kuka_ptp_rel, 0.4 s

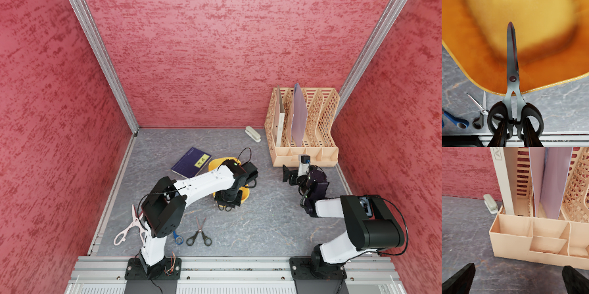R joints 2 90 21 53 -4 -3, 394 -283 119, 96 9 -28, 11 -99 3, 92. L joints -53 110 89 -73 -4 -41, 217 37 101, 1 10 -99, -20 -97 -10, 20. Camera -124 65 892, 63 -1 -78, 0 -100 1

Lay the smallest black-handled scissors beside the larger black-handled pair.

L: PTP_REL {A1 -13.98, A2 -5.91, A3 -12.90, A4 11.74, A5 0.87, A6 -20.14}
L: GRIP(0.0)
